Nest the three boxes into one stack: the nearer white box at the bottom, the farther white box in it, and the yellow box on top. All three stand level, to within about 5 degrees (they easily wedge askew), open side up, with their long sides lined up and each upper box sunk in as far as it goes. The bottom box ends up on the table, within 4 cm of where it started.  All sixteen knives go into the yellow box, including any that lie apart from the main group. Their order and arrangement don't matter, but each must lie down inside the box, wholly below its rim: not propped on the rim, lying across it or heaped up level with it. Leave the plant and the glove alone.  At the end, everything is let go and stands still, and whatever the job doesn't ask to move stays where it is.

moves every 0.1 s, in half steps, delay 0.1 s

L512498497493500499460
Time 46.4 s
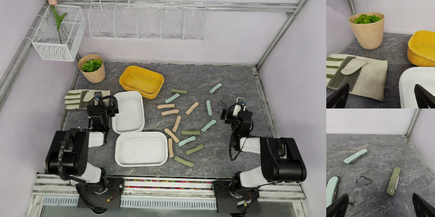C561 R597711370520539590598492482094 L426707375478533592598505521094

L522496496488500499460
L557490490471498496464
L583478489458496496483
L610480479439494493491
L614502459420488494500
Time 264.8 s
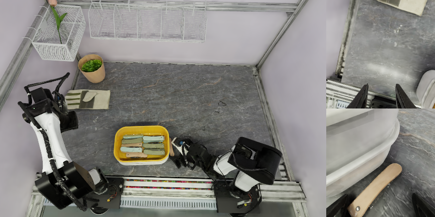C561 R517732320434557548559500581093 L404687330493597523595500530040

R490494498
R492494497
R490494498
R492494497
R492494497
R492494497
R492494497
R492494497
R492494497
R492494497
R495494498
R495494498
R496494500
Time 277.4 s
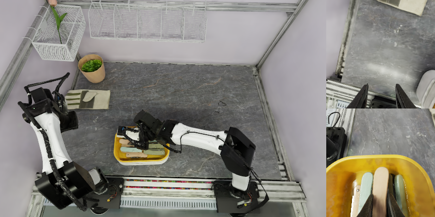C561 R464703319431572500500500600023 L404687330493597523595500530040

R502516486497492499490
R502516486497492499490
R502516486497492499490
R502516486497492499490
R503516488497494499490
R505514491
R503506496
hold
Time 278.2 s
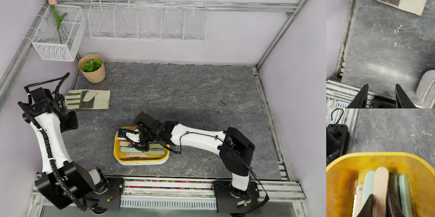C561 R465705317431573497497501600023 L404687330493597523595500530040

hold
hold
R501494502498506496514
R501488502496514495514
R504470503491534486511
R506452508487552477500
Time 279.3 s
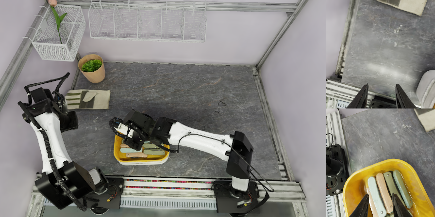C561 R467691318446583514540510591035 L404687330493597523595500530040

R696494573485566463500
R702474581492556475500
R697466575495548480500
R684468565496542482500
R679480559495538480500
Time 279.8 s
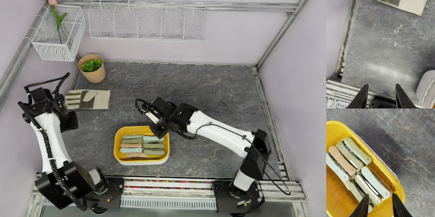C561 R500691333467592521570509570035 L404687330493597523595500530040

R681486555494536478500
R681488551494532478500
R673484546495528480500
R662482538493526481500
R636484526494520483500
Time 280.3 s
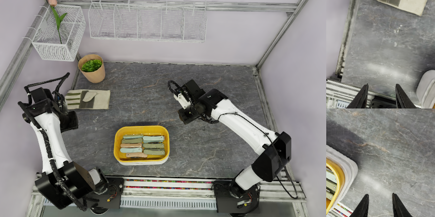C561 R532690347481595523586505551035 L404687330493597523595500530040

R616486516493516486500
R585482506497510488500
R564480500498506490500
R541478494501502493500
R531476492501502493500
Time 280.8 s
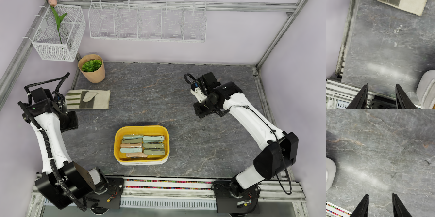C561 R545691351487597520589502545035 L404687330493597523595500530040

R525476492502502495500
R523476491502504495500
R522476494503504496500
R522476494503504496500
R522476494503504496500
R522474494503504496500
R522476494503504496500
R522476494503504496500
R522474494503504496500
R522474494503504496500
R522476494503504496500
R522474494503504496500
R522474494503504496500
R522474494503504496500
R522474496503504496500
R522474496505504496500
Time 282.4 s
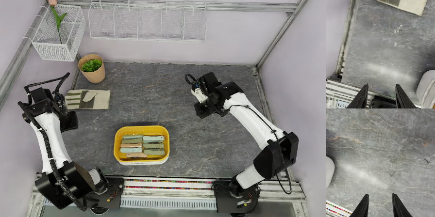C561 R546691351488597519589502545035 L404687330493597523595500530040

R518476496505504497500
R515478495
R515480495
R515482495
R515482495
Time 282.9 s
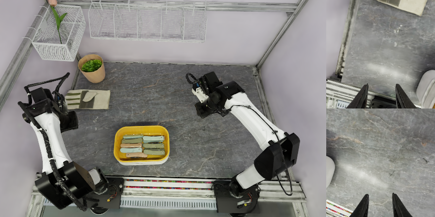C561 R546690351488597520589502545035 L404687330493597523595500530040

done
